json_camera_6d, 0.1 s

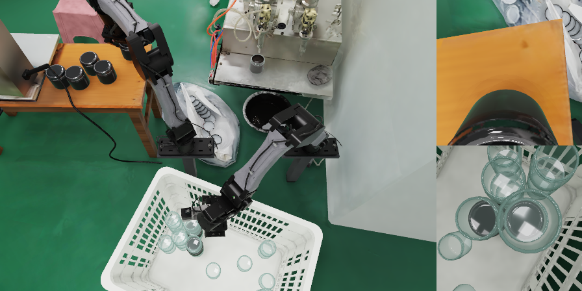R -42 253 990, -43 45 78, -10 -88 46, 87. L -323 -359 1049, 5 25 97, 98 16 -9, 62. Camera 1302, 0 -46 -89
{"right": {"position": [-0.042, 0.253, 0.990], "rotation": [-0.896, -0.119, -0.427, -0.101, -0.883, 0.459], "gripper": 0.087}, "left": {"position": [-0.323, -0.359, 1.049], "rotation": [0.176, -0.955, 0.237, 0.983, 0.158, -0.092], "gripper": 0.062}}

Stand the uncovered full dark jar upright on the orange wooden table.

{"right": {"position": [-0.061, 0.247, 0.994], "rotation": [-0.867, -0.188, -0.462, -0.047, -0.891, 0.451], "gripper": 0.087}, "left": {"position": [-0.351, -0.372, 1.055], "rotation": [-0.002, -0.978, 0.206, 1.000, 0.001, 0.012], "gripper": 0.057}}
